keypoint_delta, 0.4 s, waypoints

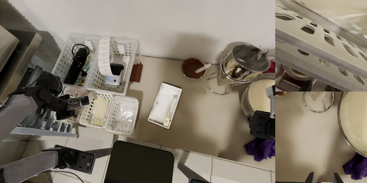R 323 467 70, 9 91 40, 98 0 -20, 26. L -366 626 146, 8 100 1, 28 -1 -96, 28. Camera 671, -9 93 35, 100 10 0

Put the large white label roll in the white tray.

R501500500494500502503501500 L501500500495500519504499485
